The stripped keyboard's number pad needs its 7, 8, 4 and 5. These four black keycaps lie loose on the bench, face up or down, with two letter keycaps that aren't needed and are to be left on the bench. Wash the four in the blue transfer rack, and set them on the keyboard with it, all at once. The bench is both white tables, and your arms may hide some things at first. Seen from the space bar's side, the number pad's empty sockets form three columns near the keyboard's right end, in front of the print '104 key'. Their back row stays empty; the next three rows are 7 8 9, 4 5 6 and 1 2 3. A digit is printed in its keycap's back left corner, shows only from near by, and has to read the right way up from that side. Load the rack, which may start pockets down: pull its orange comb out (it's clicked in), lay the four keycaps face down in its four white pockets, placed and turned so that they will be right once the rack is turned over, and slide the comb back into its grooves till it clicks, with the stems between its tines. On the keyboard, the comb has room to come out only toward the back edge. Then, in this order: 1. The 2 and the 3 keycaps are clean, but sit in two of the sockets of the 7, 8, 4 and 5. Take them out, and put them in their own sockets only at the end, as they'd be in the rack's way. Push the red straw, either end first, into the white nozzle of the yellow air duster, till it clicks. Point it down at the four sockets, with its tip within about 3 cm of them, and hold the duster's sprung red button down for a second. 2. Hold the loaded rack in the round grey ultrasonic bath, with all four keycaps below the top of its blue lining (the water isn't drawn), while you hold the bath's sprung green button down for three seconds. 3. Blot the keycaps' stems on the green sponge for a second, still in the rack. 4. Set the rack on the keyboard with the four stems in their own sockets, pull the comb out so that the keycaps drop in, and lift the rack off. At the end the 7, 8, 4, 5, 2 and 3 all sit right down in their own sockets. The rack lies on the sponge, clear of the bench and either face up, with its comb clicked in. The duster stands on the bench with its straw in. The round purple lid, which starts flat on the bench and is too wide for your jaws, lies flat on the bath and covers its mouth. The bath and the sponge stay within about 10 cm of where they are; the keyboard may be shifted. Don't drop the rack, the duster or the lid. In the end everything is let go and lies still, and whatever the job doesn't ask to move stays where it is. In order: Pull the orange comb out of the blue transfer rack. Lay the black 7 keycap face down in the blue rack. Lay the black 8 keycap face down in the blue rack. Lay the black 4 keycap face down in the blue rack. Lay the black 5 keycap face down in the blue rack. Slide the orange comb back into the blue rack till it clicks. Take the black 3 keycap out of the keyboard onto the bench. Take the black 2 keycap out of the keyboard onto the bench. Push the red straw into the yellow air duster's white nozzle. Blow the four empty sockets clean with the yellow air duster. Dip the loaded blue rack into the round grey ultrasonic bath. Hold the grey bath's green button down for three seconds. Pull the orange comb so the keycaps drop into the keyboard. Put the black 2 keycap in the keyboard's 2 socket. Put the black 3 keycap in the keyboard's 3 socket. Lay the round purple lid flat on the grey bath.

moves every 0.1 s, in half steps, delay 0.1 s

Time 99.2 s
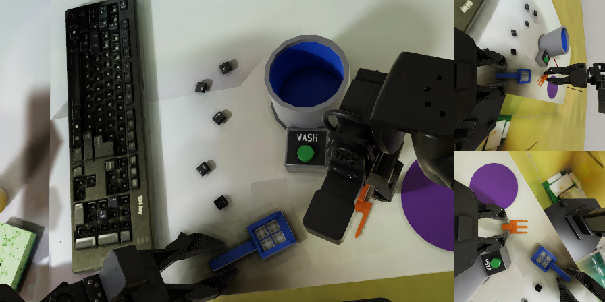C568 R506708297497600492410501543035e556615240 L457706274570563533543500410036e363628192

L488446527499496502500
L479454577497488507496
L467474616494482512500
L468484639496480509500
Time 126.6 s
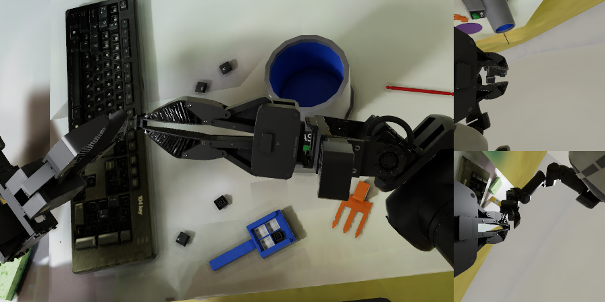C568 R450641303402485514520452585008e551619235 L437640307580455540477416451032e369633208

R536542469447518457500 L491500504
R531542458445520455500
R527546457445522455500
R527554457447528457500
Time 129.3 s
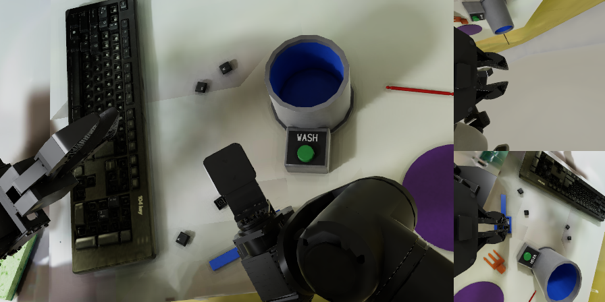C568 R473702285484593532590500544008e549624224 L436640308580455540478416451032e368632209

R502504501
R502508500
R502510500
R503514497
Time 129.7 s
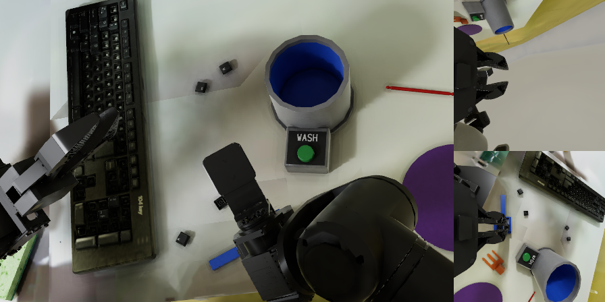C568 R473702286483593533589500545008e549624224 L436640308580455540478416451032e368632209

R505512497
R507512494
R507510494
R507510494
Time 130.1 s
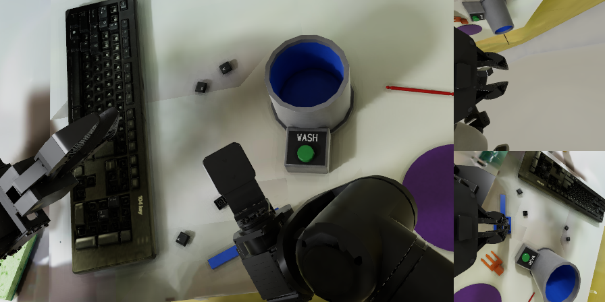C568 R473703286483593533589500545008e549624224 L436640308580455540478416451032e368632209

R507510494
R507508494
R507508494
R507508494
R507508494
R507508494
R507508494
R507508494
R507508494
R507500494
R507492494
R505494497
R502496501
hold
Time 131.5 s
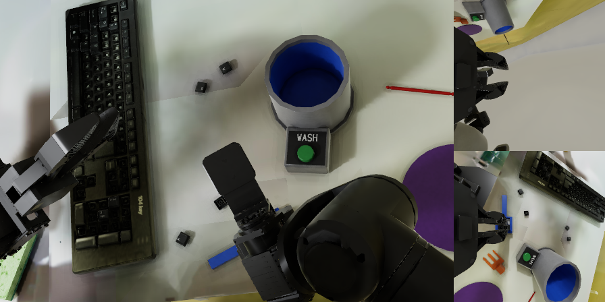C568 R473702285484593532589500545008e549624224 L436640308580455540478416451032e368632209

hold
R500502502
R499504506
R499502504
R497500503
hold
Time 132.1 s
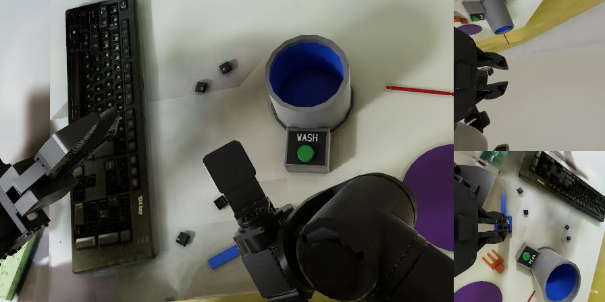C568 R473702286484593533589499545008e549624224 L436640308580455540478416451032e368632209

hold
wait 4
R500504500
R500506500
R500508500
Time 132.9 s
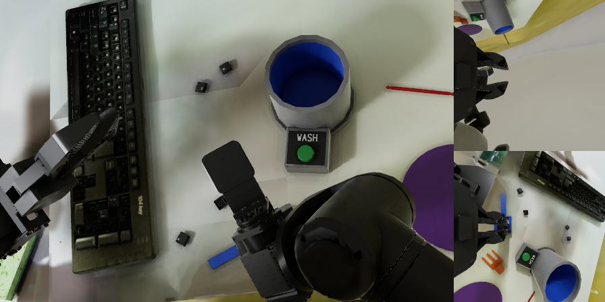C568 R473703286485593532589499545008e549624224 L436640308580455540478416451032e368632209

R498508500
R500506500
hold
hold
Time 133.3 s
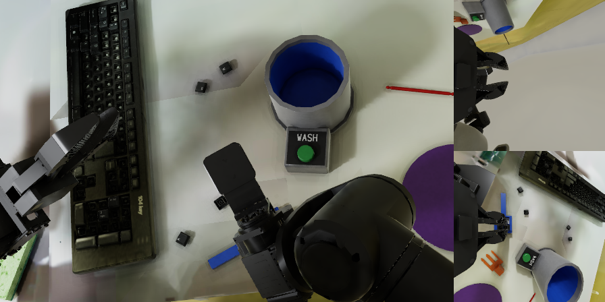C568 R473704286484593532589499545008e549624224 L436640308580455540478416451032e368632209

hold
R498500500500498500514
R500500500500498500505
hold
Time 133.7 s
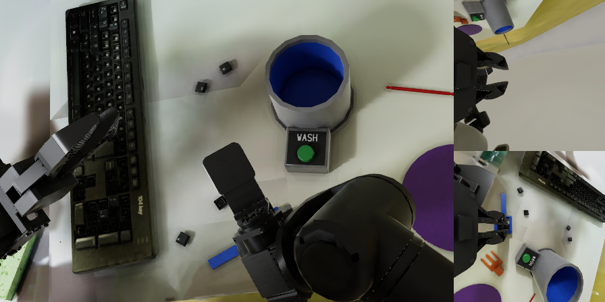C568 R473704286484593532589500545015e549624225 L436640308580455540478416451032e368632209

hold
hold
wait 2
R500490500
R500478500
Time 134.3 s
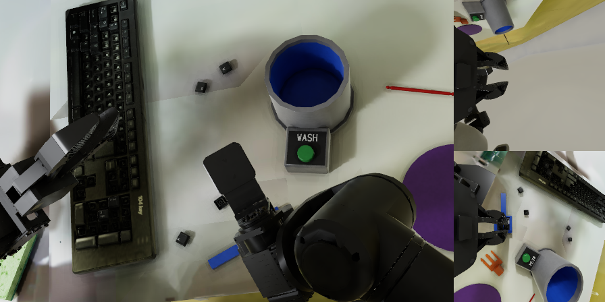C568 R473703286484593532589500546013e549624225 L436640308580455540478416451032e368632209

R500454502
R500436502
R499456504
R499486506
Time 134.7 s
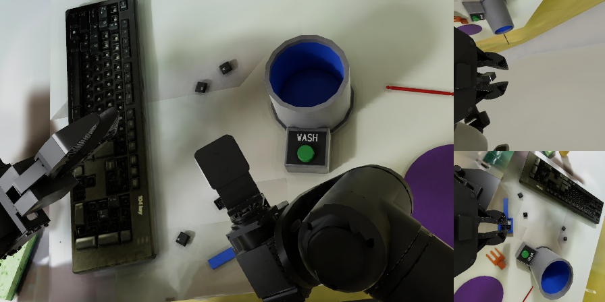C568 R473694286484593532589500546013e549624225 L436640308580455540478416451032e368632209

hold
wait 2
R463506519505494505508
R427512538512488507508
R409514540512486509506
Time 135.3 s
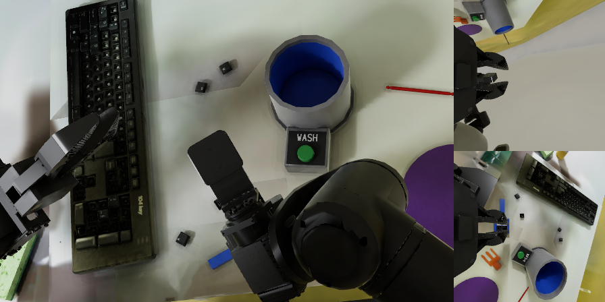C568 R466695290480591536587499549019e546625228 L436640308580455540478416451032e368632209

R408514538512486509500
R440528524509490504500
R469540509504494501500
R492528500
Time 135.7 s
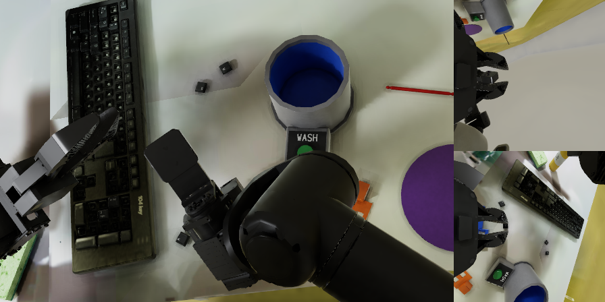C568 R454701296474588540583499555021e540628232 L436640308580455540478416451032e368632209

R498508499
hold
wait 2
R497518497
R499534496
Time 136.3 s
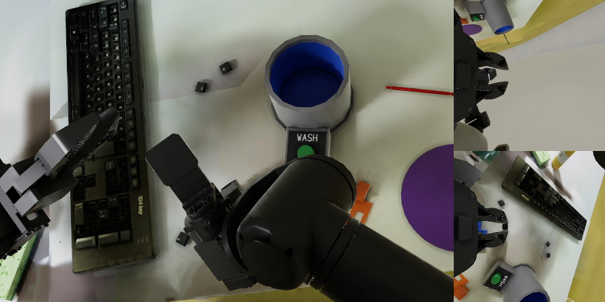C568 R453703296474588541583499555021e539628233 L436640308580455540478416451032e368632209

R503530493
R503518493
R501508496
R501504496
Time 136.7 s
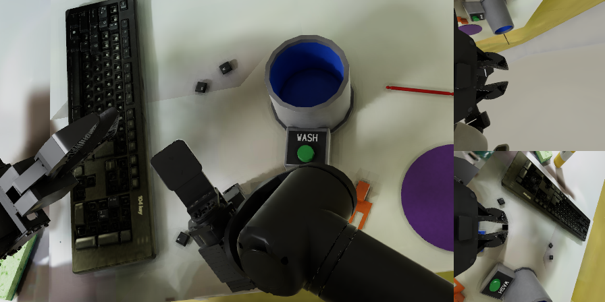C568 R453707295474588540583499555021e539628232 L436640308580455540478416451032e368632209

R500502498498500500495
R500502498498500500495
R500500500500500500492
R500500502500500500493
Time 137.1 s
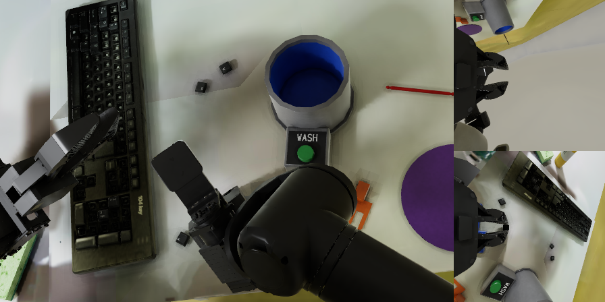C568 R453707295474588540583500556014e539628232 L436640308580455540478416451032e368632209

R500500500500500500494
R500500500500500500495
R500498502500500500495
R500498502500500500495
